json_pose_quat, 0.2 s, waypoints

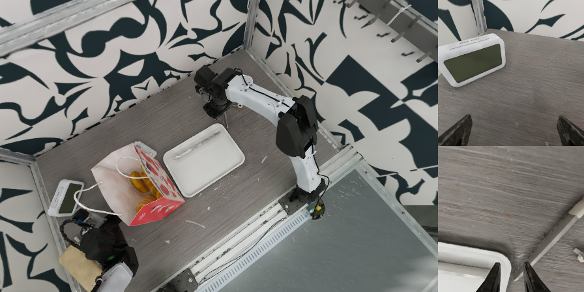R 468 -197 71, 18 3 -98, 21 -98 1, 27. L 380 357 68, 90 19 -40, 22 -98 3, 92. Camera 149 -1 750, 26 -18 -95, -56 -83 0
{"right": {"position": [0.468, -0.197, 0.071], "rotation": [0.006, -0.990, -0.106, -0.091], "gripper": 0.027}, "left": {"position": [0.380, 0.357, 0.068], "rotation": [0.049, -0.830, -0.100, -0.547], "gripper": 0.092}}

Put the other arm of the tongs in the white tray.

{"right": {"position": [0.487, -0.224, 0.074], "rotation": [-0.013, -0.993, 0.028, -0.116], "gripper": 0.029}}
